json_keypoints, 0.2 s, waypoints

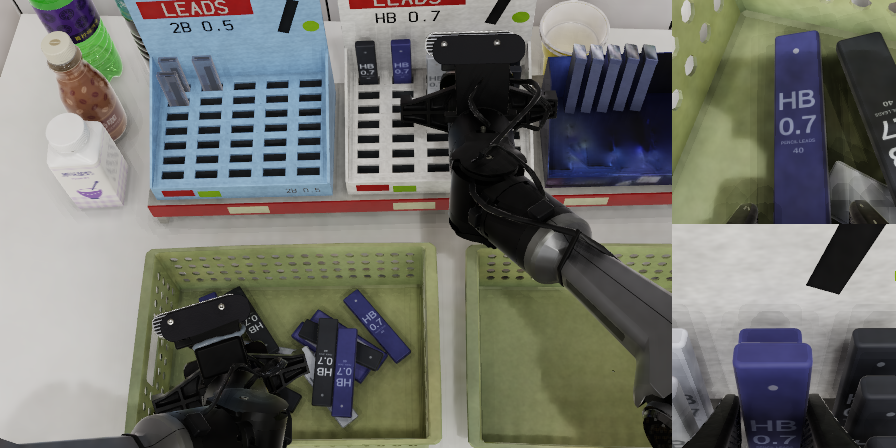R 543 -11 131, 88 6 -48, 6 -100 0, 19. L 256 222 27, 50 32 -81, 41 -91 -11, 30. Camera -3 -3 879, 44 14 -89, 10 -99 -10
{"right": {"points": [437.8, -17.3, 187.7, 542.0, 8.9, 130.7, 544.5, -30.1, 130.7]}, "left": {"points": [196.6, 183.5, 123.2, 266.7, 199.4, 23.9, 246.3, 244.5, 29.2]}}

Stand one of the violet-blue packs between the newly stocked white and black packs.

{"right": {"points": [437.9, -17.0, 179.6, 542.3, 4.4, 122.7, 544.2, -23.7, 122.5]}, "left": {"points": [196.4, 183.6, 123.0, 266.2, 199.6, 23.5, 245.8, 244.6, 28.9]}}
